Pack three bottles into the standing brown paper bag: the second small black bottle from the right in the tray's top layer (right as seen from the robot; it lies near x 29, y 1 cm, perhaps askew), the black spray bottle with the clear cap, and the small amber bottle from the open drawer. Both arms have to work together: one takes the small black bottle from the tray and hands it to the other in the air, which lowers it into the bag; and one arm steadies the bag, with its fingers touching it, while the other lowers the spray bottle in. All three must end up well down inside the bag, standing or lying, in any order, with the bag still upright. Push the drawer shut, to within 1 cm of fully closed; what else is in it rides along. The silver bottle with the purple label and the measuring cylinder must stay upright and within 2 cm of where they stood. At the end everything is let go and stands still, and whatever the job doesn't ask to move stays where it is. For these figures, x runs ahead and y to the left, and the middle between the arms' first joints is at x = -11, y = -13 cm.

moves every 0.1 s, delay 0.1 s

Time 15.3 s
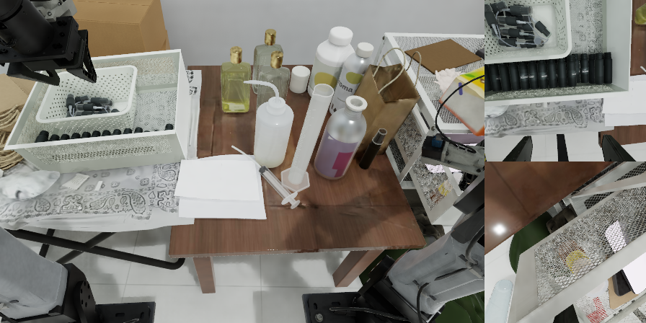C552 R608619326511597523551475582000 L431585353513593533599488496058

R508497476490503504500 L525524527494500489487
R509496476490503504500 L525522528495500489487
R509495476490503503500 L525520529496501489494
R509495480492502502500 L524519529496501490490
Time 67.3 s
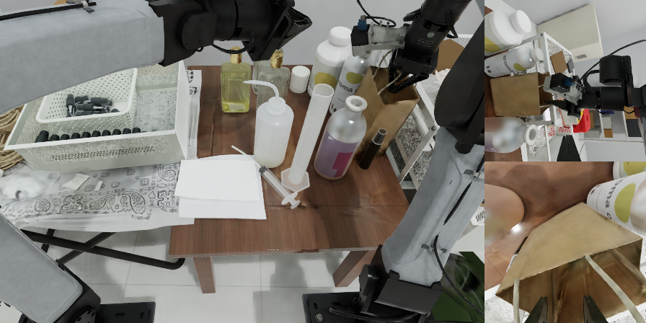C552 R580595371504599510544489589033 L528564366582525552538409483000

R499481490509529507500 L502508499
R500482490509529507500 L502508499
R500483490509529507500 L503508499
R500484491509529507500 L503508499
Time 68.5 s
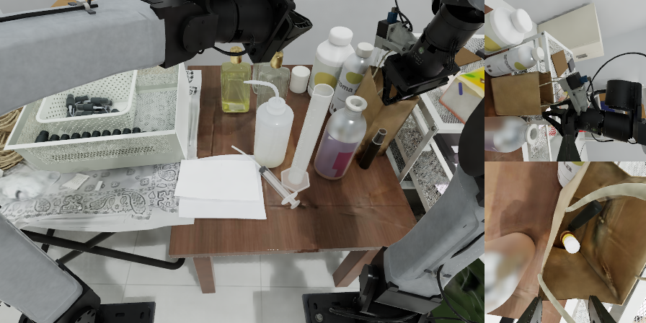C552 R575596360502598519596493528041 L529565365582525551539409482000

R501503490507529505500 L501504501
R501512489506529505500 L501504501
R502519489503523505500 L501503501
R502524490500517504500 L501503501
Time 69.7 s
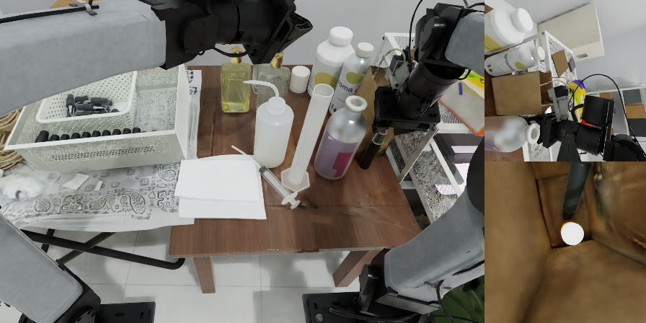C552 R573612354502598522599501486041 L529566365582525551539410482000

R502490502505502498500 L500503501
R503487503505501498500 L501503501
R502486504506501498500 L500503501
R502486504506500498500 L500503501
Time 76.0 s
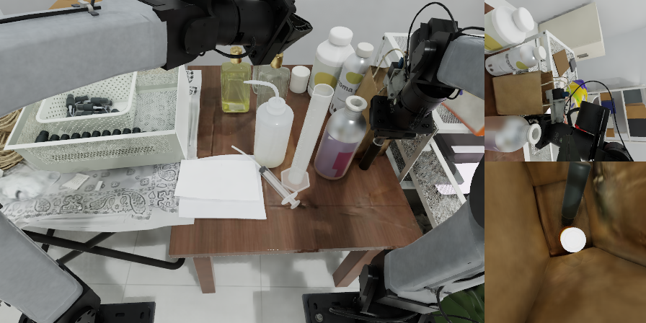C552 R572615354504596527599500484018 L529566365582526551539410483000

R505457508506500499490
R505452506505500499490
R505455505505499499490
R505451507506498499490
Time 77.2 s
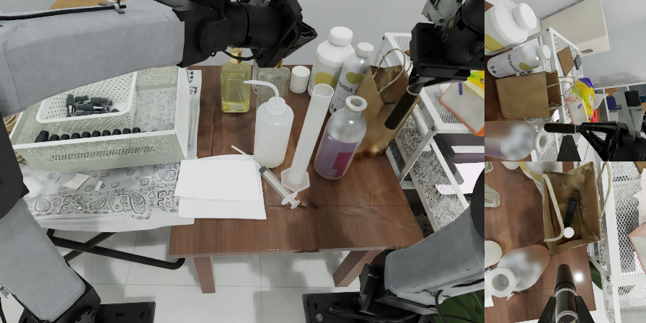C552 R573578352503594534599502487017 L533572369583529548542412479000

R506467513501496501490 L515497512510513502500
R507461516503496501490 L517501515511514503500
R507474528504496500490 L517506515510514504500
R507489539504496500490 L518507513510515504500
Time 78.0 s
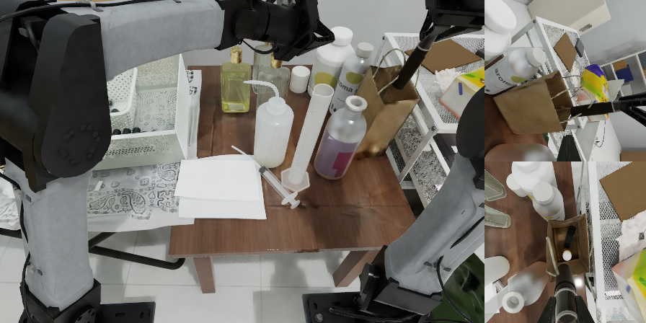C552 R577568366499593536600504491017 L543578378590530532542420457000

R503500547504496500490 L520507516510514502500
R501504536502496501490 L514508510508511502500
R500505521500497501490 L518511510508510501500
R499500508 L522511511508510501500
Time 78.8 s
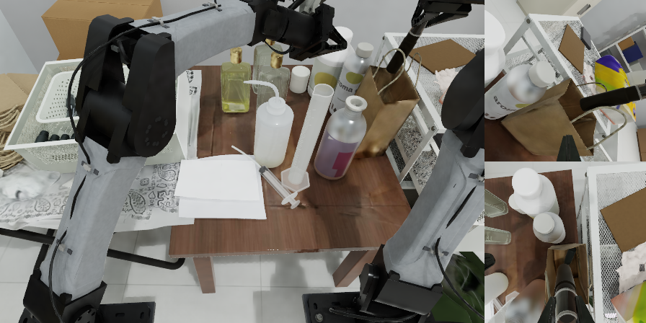C552 R578569378498592539600505494017 L553588390592533521539429442000

R500500504 L521505496502505498500
R500500504 L520507495501504499500
R500500504 L517507496501503499500
R500500504 L514504497501502499500
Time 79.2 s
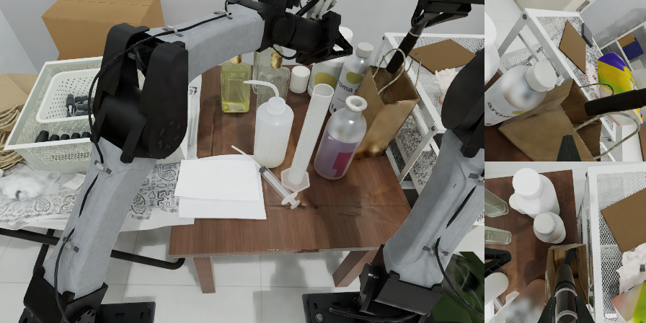C552 R578569378498592539600505494017 L557592390592533519538429441000

R500500504 L514502498502502498500
R500500503 L513501499502502498500
R501500503 L513503499
R501500503 L513504498
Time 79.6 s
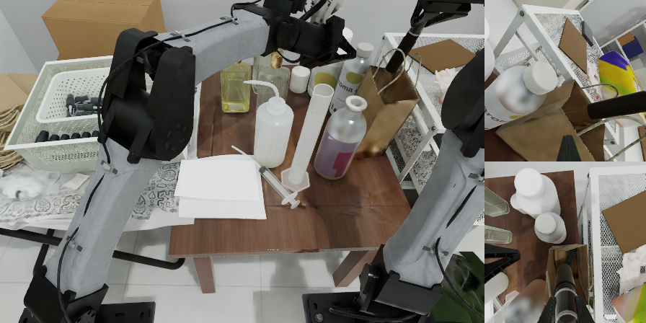C552 R577569378497592539600505496017 L560593390593532519537429440000

R501500503 L511502497
R501500503 L509499497
R501501502 L508497497
R501501502 L507496497
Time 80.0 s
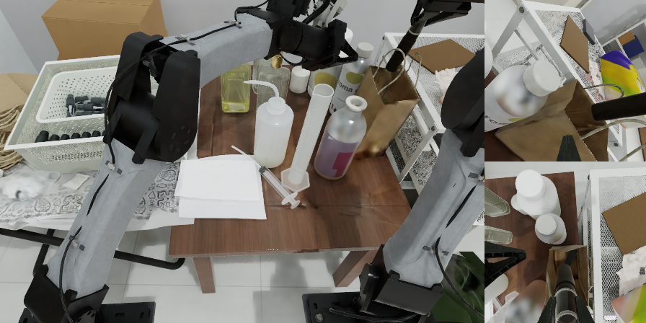C552 R577568378497592540600505496017 L561595390593533518537429440000

R501501502 L507498497
R501501502 L507498497
R501501502 L507498497
R501502501 L507498497
R501502501 L507498497
R501502501 L507498497
R501502501 L506498497
R501502501 L503499498
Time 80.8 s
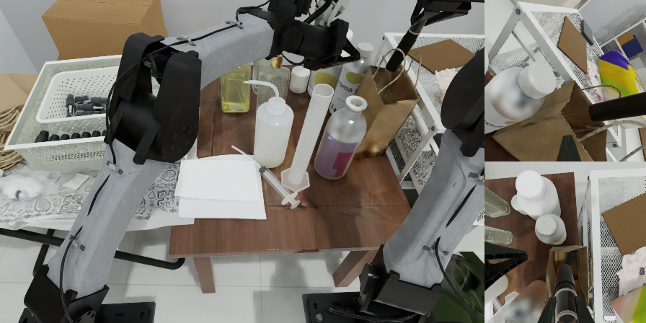C552 R577568379497592540600505496017 L562594390593532518536430439000

R501502501
R501502501
R501502501
R501502501
R501502501
R501502501
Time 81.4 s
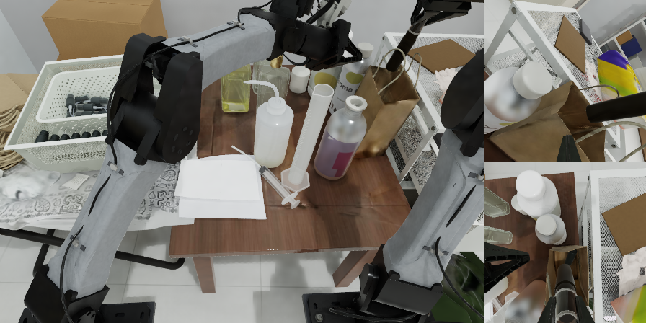C552 R577568379497592540600505496017 L563594390593532518536430439000

R501502501
R501502501
R501502501
R501502501
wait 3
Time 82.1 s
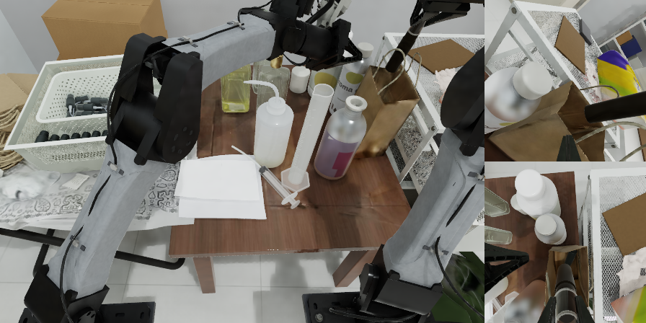C552 R578569379497592540600505496017 L563594390593531518536429439000

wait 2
L508505499
L515508498
L519511497
L520511495
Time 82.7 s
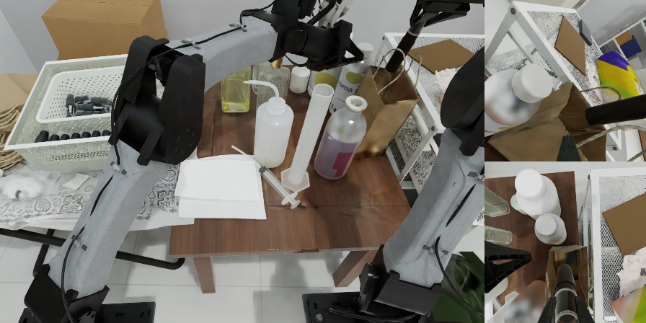C552 R578569379497592540600505496017 L565595390593531518535430438000

L516506496
L510504499
L505504501
L503506501
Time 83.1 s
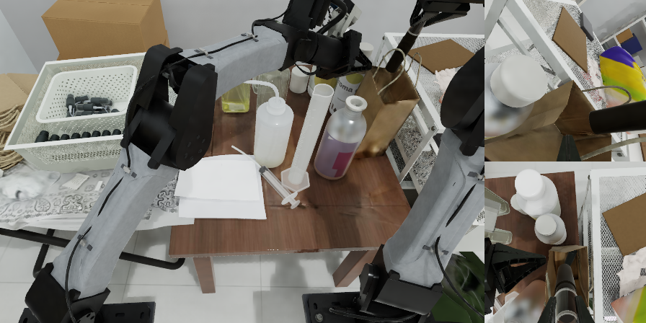C552 R578569379497592540600505496017 L569598388593531517535429439000

L503511500
L503516499
L503519498498499502500
L503520497497500503500
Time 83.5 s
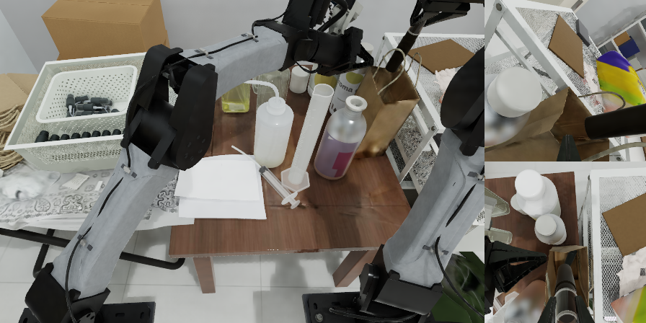C552 R578569379497592540600505496017 L570596389594528518533430437000

L502521496496500504500
L502518496497500503500
L502514497498500503500
L502513496498500502500
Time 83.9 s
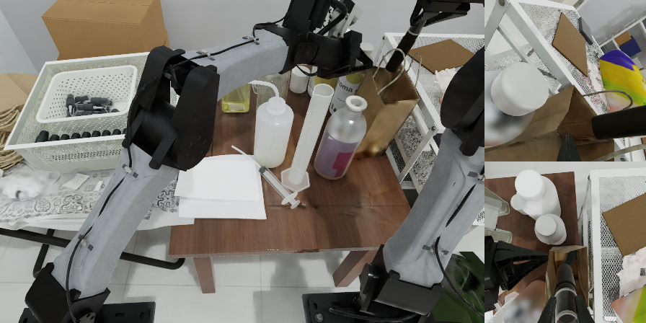C552 R578569379497592540600505496017 L570598389594529518534430437000

L502513497498500502500
L501513496498500503500
L501514496497500503500
L501513496498500503500
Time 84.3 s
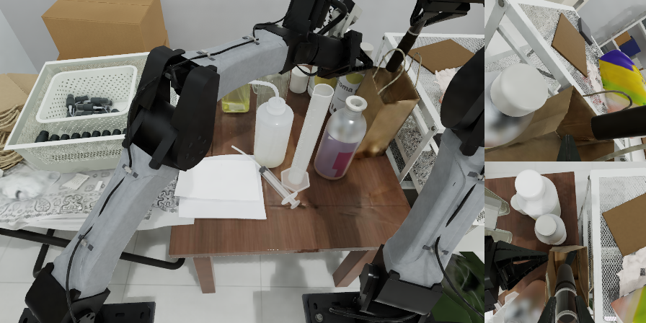C552 R578569379497592540600505496017 L570598389594529518534430437000

L501513496498500503500
L501513496498500503500
L501513496498500503500
L501513496498500503500
L501513497498500502500
L501511497498500502500
L501512497498500502500
L501511497498500502500
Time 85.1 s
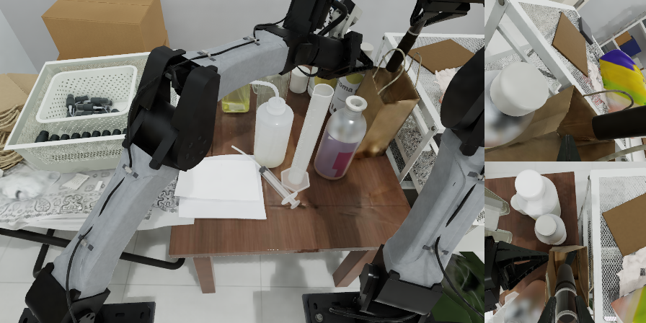C552 R578569379497592540600505496017 L570599389594529518534430437000

L501511497498500502500
L501511497498500502500
L501511497498500502500
L501511497498500502500
L500511497498500502500
L500511497497500502500
L500511496497500502500
L500511496497500503500
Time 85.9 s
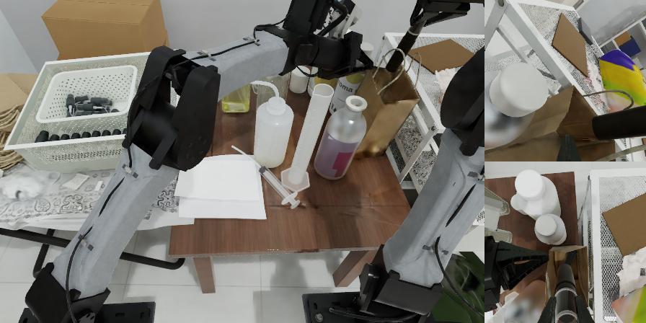C552 R578569379497592540600505496017 L570599389594529519534430437000

R500515501500500501490 L500511496497500503500
R500530502501500502490 L501510497497500502500
R498540496499500504490 L501509497498500502500
R495539490499500504490 L501510496497500502500
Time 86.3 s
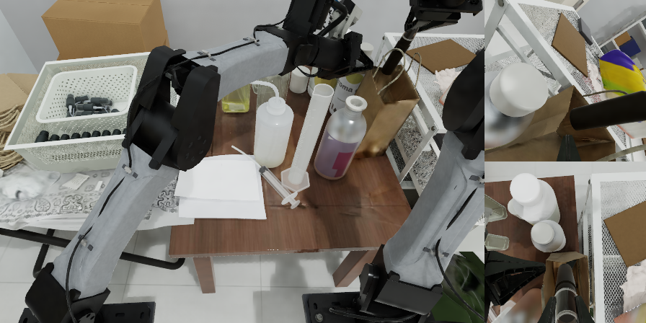C552 R578576382496591541600506497017 L570599389594529519534430437000

R495533490502500504490 L501510496497500502500
R495529489502500504490 L500511496497500503500
R495531489501500503490 L500511496497500503500
R494531490 L501510496497500502500
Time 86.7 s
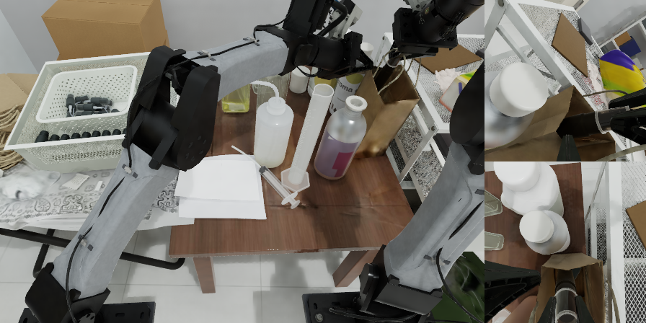C552 R577590383493590542600509498017 L570599389594529519534430437000

R494528489 L501509497498500502500
R494522489 L500511496497500502500
R495515490 L501511496497500503500
R496510491 L501511496497500503500
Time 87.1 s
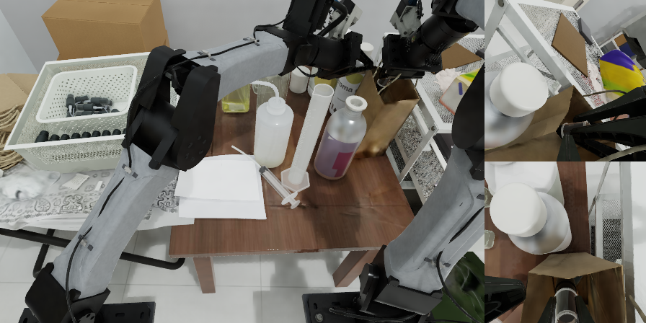C552 R576600382492591542600509499017 L570599389594528519534430437000

R497508491 L501510497497500502500
R497506492 L501509497497501502500
R497505492 L501509496497501502500
R497505492 L501509497497500502500
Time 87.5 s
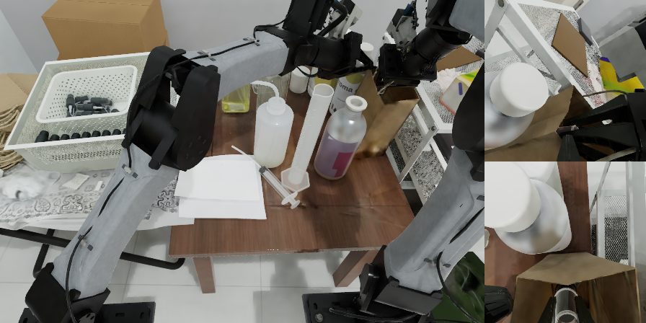C552 R576604382492590542600509499017 L570599389594528519534430437000

R497506492 L501509497498500502500
R497506492 L501509497498500502500
R497502492 L501510497497500502500
R497500492 L501511496497500503500
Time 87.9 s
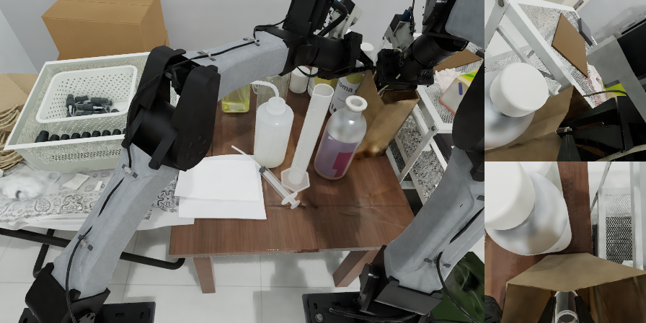C552 R576607382492590542600509499017 L570599389594528519534430437000

R497498492 L501510496497500503500
R497498492 L501509497497500502500
R497498492 L501509496497501502500
R497498492 L501509497497501502500
R497498493 L501509497497500502500
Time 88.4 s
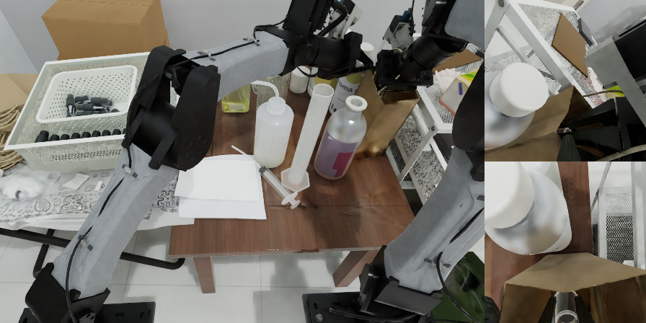C552 R576607381492590542600510499017 L570599389594528519534431437000

R498497495 L501509497498500502500
R498498497 L501510497497500502500
R499500497 L501510497497500502500
R499500497 L501510497497500502500
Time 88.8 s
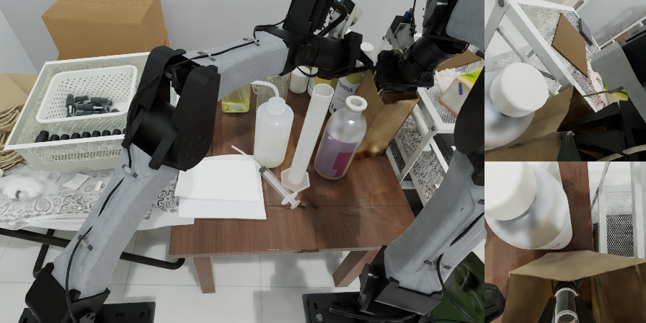C552 R576607380492590542599510498017 L570599389594529519534431437000

R499499498 L501510497497500502500
R499499498 L501510496497500502500
R499498498 L501510496497501503500
R499499498 L500511496497501503500
R499499498 L501509497497500502500
R499499498 L501509497498500502500
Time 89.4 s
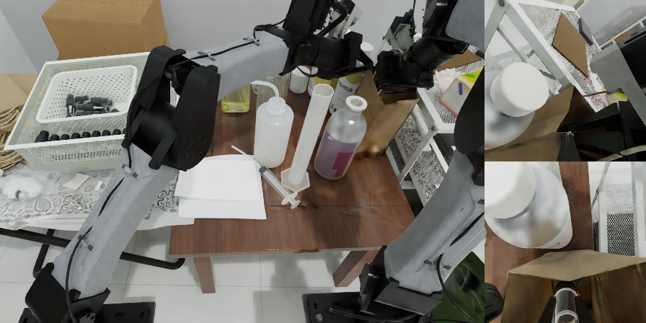C552 R576607380492590542599510498017 L570599389594529519534430437000

R499499498 L501509497498500502500
R499499498 L501510497497500502500
R499498498 L501511496497501502500
L501510496497501502500
